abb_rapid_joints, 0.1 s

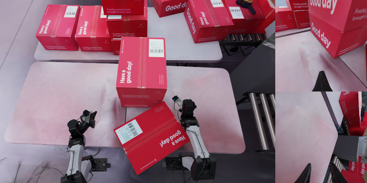R joints 2 75 52 -15 24 -56, 384 -363 205, 73 -37 -57, 36 -50 79, 36. L joints 14 57 23 12 42 14, 318 274 192, 83 -48 -28, -49 -87 1, 0. Camera -17 0 1248, 42 -1 -91, -1 -100 1
T_ROB_R: MoveAbsJ [1.8,75.4,52.2,-15.5,23.6,-56.0], vmax, fine, tool0;
T_ROB_R: g_MoveTo 36.0;
T_ROB_L: MoveAbsJ [14.1,57.4,23.3,12.1,41.9,13.9], vmax, fine, tool0;
T_ROB_L: g_MoveTo 0.0;

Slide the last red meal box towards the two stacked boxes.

T_ROB_R: MoveAbsJ [-2.0,77.0,54.5,-16.8,7.9,-55.3], vmax, fine, tool0;
T_ROB_R: g_MoveTo 23.6;
